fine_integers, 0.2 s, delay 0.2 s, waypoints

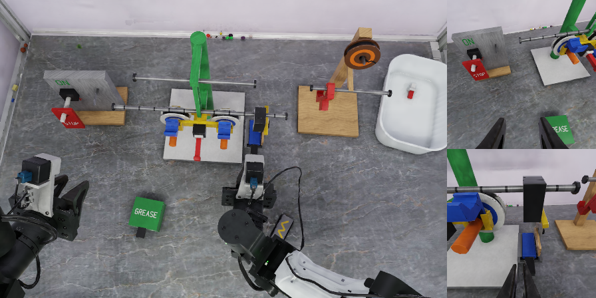R 357 -42 132, 98 -2 -19, -3 -100 -2, 4. L 281 273 214, 81 -22 -54, -25 -97 1, 36. Camera 142 2 817, 33 1 -94, 3 -100 0
35707,-4227,13232,24196,-590,20010,434,28077,27274,21386,26288,-3291,14324,3576

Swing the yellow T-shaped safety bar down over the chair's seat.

35625,-4497,12487,24103,-513,19729,408,28026,27249,21430,26283,-3323,14301,3590
